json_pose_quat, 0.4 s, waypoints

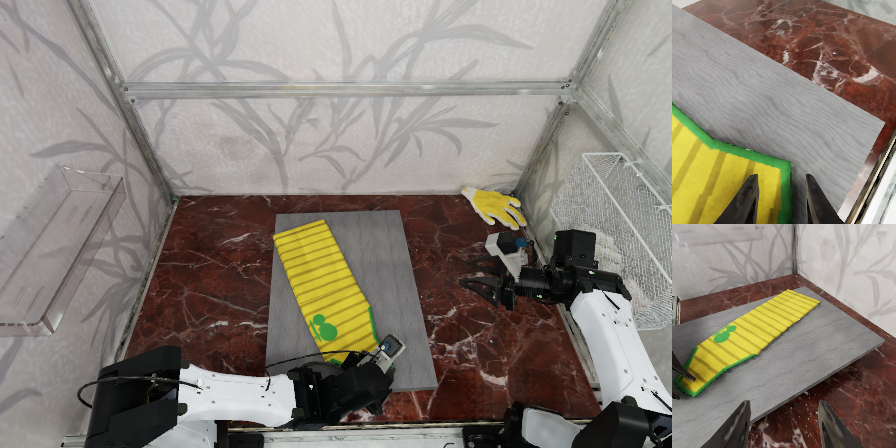R 265 -216 263, 43 83 -35, 88 -47 -2, 49. L 134 -45 121, 54 -61 -57, -76 -65 -2, 33. Camera -145 65 897, 65 -2 -76, -2 -100 0
{"right": {"position": [0.265, -0.216, 0.263], "rotation": [0.300, -0.707, -0.420, -0.484], "gripper": 0.049}, "left": {"position": [0.134, -0.045, 0.121], "rotation": [0.184, 0.804, -0.374, 0.423], "gripper": 0.033}}

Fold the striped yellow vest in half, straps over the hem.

{"right": {"position": [0.265, -0.215, 0.264], "rotation": [0.300, -0.706, -0.420, -0.484], "gripper": 0.050}, "left": {"position": [0.135, -0.044, 0.114], "rotation": [0.186, 0.804, -0.377, 0.422], "gripper": 0.000}}
